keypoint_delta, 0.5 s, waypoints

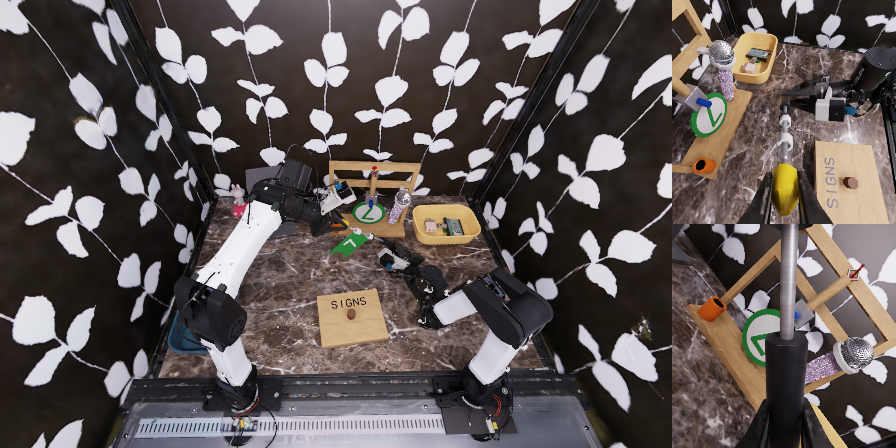R 196 721 516, -35 0 94, 60 -77 23, 22. L 24 571 483, 77 61 19, 23 1 -97, 19. Camera 873, 1 77 64, 100 -1 0

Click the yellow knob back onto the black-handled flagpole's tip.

R500500500508490503492510497 L500507501497501511503502487
